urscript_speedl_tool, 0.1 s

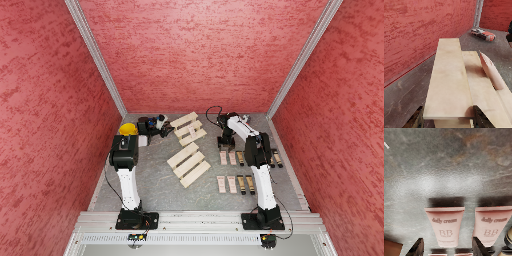R 213 847 500, -2 96 -27, 100 0 -6, 51. L -128 776 645, 82 20 54, 55 1 -83, 51. Camera 894, 1 78 63, 100 -1 0

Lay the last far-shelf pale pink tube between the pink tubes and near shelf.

speedl(in_tool([0.019, -0.078, -0.097, 0.10, 0.55, -0.34]), a=5) # right
rq_move(102) # right
speedl(in_tool([0.000, 0.000, 0.000, 0.00, 0.00, 0.00]), a=5) # left
rq_move(138) # left
